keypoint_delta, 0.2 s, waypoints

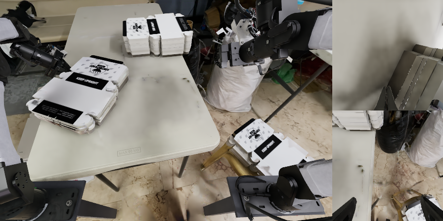R 220 308 442, -14 73 67, 98 0 21, 91. L -395 445 526, 66 73 18, 71 -68 20, 0. Camera 460, 1 81 59, 100 -2 0

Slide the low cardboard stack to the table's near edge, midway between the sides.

R500500498494499499502499503 L500500500500499500500499500
